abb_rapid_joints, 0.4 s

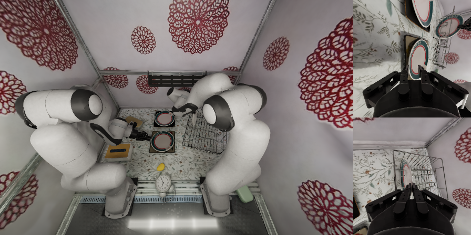R joints 20 14 4 -122 -44 121 24, 535 -207 170, 14 -58 -80, -33 -79 51, 5. L joints 1 11 2 -155 -77 125 28, 343 175 63, 1 -79 -61, 1 -61 79, 28. Camera -127 -51 896, 64 -1 -77, -1 -100 0
T_ROB_R: MoveAbsJ [19.9,14.3,3.5,-122.4,-44.4,120.5,24.2], vmax, fine, tool0;
T_ROB_R: g_MoveTo 4.6;
T_ROB_L: MoveAbsJ [1.2,11.2,2.2,-154.7,-76.8,125.1,27.7], vmax, fine, tool0;
T_ROB_L: g_MoveTo 27.7;

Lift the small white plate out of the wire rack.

T_ROB_R: MoveAbsJ [19.9,11.0,3.8,-122.1,-42.4,117.9,21.2], vmax, fine, tool0;
T_ROB_R: g_MoveTo 0.3;
T_ROB_L: MoveAbsJ [-0.7,-2.2,1.3,-158.6,-65.1,127.8,12.4], vmax, fine, tool0;
T_ROB_L: g_MoveTo 27.6;
